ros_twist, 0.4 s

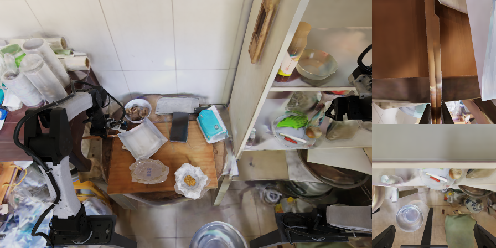R 277 -445 309, 45 0 -89, -1 -100 -1, 92. L 387 400 17, -7 8 -99, -100 -6 7, 11. Camera -103 29 842, 55 1 -84, -1 -100 -2

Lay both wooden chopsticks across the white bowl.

right_twist: {linear: {x: 0.000, y: 0.000, z: 0.000}, angular: {x: 0.00, y: 0.00, z: 0.00}}
right_gripper: {position: 0.092}
left_twist: {linear: {x: 0.008, y: -0.007, z: 0.087}, angular: {x: -0.08, y: -0.01, z: 0.01}}
left_gripper: {position: 0.006}
